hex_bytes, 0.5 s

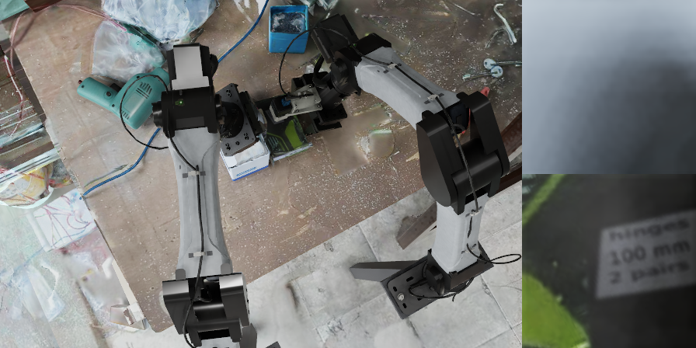R 83 966 299, -46 86 -20, -37 2 93, 71. L -5 828 246, 51 83 21, -36 -1 93, 27. Camera 986, 0 98 18, 100 0 0

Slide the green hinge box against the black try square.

8198038157FE7F47FF3CF8128027F6800800800FFF
